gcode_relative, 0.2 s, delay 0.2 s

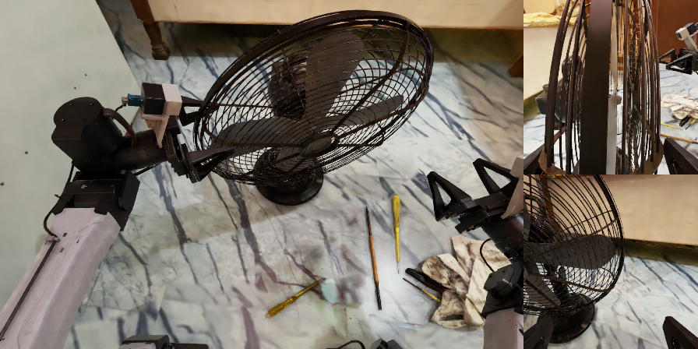R 305 -327 343, 95 31 -5, 31 -95 -2, 94. L 355 86 392, 38 -93 0, -92 -37 -12, 94. Camera 61 0 715, 53 3 -85, 3 -100 -2

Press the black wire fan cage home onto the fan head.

T1 G91 G1 X0.0 Y0.0 Z0.0 A0.0 B0.0 C0.0 S94.3
T2 G91 G1 X-15.1 Y21.0 Z-0.4 A-0.6 B-0.5 C4.2 S94.6
